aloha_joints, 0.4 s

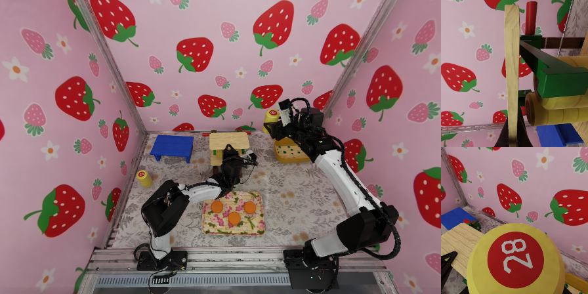R joints 12 88 89 -21 -19 -8, 449 -154 374, 80 50 -32, 53 -85 2, 56. L joints -49 106 66 33 -52 84, 424 22 242, 100 5 -8, -8 -1 -100, 6. Camera -116 63 893, 64 0 -77, -1 -100 0
[-0.847, 1.850, 1.143, 0.572, -0.899, 1.467, 0.07, 0.217, 1.531, 1.550, -0.374, -0.328, -0.137, 0.59]

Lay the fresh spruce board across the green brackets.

[-0.844, 1.942, 1.052, 0.939, -0.898, 1.618, 0.04, 0.217, 1.531, 1.550, -0.374, -0.328, -0.137, 0.48]
